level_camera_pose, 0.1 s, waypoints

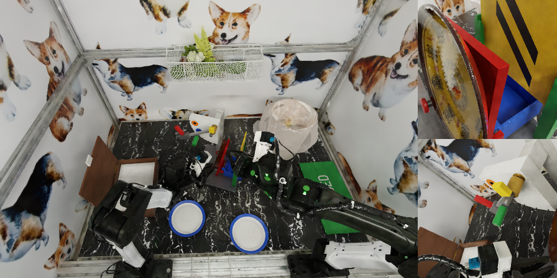R 72 559 399, -53 25 81, 70 66 26, 35. L 0 762 475, 77 28 57, 59 1 -81, 19. Camera 894, -1 77 63, 100 1 0
R518640350447525581570566526035 L500691369577528557559501419019

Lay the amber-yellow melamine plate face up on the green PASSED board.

R518639350447525581570566526035 L503690372577527558560500420018
